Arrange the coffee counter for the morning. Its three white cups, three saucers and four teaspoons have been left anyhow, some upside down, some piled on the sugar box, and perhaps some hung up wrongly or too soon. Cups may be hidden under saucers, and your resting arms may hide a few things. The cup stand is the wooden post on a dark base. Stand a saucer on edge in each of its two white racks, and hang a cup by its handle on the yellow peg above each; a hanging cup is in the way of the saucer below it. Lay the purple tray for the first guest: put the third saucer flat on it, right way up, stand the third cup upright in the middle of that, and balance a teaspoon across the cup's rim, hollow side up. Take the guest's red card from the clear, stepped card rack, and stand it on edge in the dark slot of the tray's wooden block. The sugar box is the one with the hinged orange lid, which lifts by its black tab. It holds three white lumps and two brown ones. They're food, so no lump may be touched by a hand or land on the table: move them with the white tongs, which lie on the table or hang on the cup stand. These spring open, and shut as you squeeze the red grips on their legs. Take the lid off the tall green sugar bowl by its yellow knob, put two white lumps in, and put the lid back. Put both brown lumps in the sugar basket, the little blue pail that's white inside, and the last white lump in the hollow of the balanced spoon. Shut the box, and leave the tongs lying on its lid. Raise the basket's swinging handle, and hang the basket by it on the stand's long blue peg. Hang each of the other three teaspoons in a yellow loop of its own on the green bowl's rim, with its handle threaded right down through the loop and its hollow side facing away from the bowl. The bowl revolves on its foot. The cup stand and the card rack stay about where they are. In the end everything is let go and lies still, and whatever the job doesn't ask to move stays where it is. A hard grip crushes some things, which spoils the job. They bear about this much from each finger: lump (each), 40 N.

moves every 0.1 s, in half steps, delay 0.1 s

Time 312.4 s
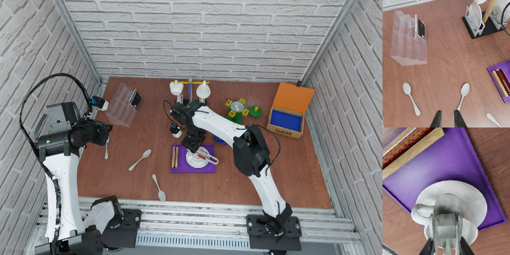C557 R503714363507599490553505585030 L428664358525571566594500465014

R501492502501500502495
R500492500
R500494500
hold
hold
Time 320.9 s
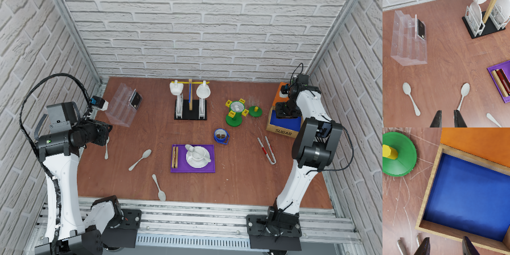C557 R607706403505595530600496496034 L428664358525571566594500465014

R603348652593542489500
R603352645591542488500
R584382618572532489500
R568414594554526491500
R547442562535518491500
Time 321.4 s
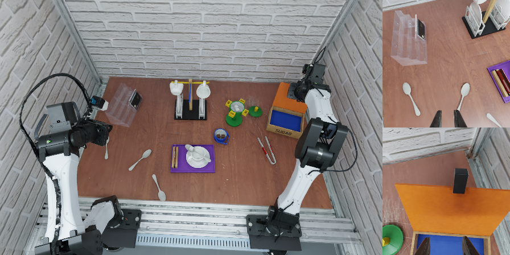C557 R622690424518575563596499473034 L428664358525571566594500465014

R536450545527512491500
R530448534524510490500
R527446531522508491500
R526448529520508491500
R526450527520506491500
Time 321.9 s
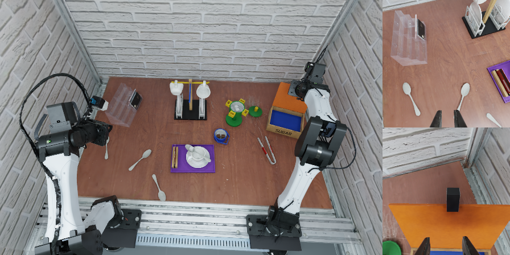C557 R624690427521572566595500469034 L428664358525571566594500465014

R523454524518506492500
R518470515513504494500
R509484510507502496500
R504494505
hold
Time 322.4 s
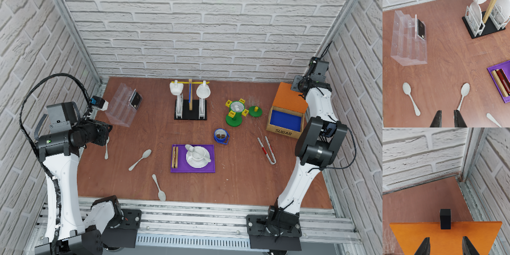C557 R627684430526565571594499467034 L428664358525571566594500465014

hold
R497504499
R497504499
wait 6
R504516511
R507524521
R509528527
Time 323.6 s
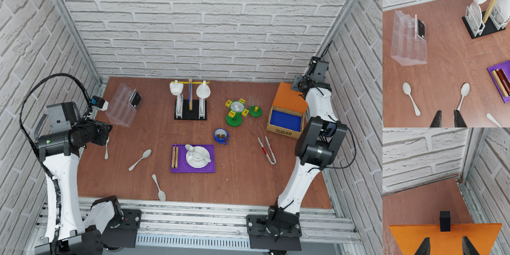C557 R627684431526565571594499466034 L428664358525571566594500465014

R509522527
R507508523
R507496523
R506494519
R506498519
